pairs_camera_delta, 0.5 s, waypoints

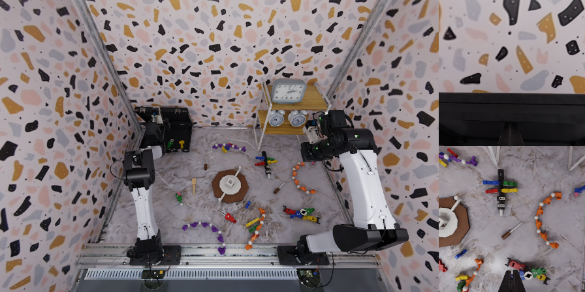R 333 36 710, -7 23 97, 100 -4 8, 0. L -326 -179 1014, -7 -84 54, 100 -3 8, 0. Camera 879, 2 -64 -77

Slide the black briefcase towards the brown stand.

R: position x=+0 y=+0 z=+0 rotation rx=-0.1 ry=+0.0 rz=+0.0 | L: position x=+5 y=+12 z=-50 rotation rx=+6.5 ry=-0.4 rz=+0.6
